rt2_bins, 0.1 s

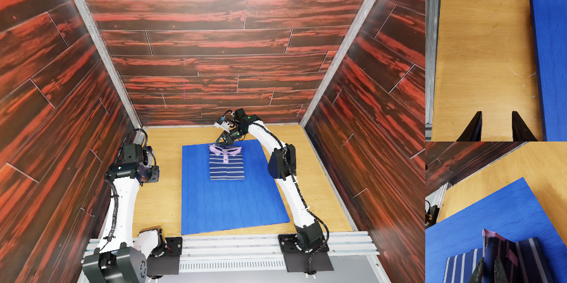R 453 43 165, -16 86 -48, 87 -11 -48, 12. L 247 337 202, 48 0 -88, 1 -100 0, 33. Camera -147 73 867, 66 -1 -75, -2 -100 -1

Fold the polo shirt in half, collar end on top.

0 128 128 128 128 128 128 255 128 128 128 128 128 128 160
